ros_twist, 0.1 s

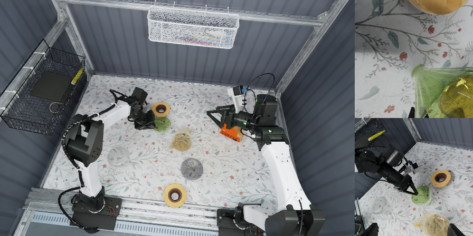R 325 -140 324, 46 83 -32, 66 -56 -49, 69. L 375 121 72, 11 -46 -88, 24 -85 47, 5. Camera -124 -23 956, 54 3 -84, 10 -100 3

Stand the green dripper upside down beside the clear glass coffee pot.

right_twist: {linear: {x: 0.012, y: 0.015, z: 0.006}, angular: {x: 0.05, y: 0.08, z: 0.07}}
right_gripper: {position: 0.070}
left_twist: {linear: {x: 0.000, y: 0.000, z: 0.000}, angular: {x: 0.00, y: 0.00, z: 0.00}}
left_gripper: {position: 0.000}
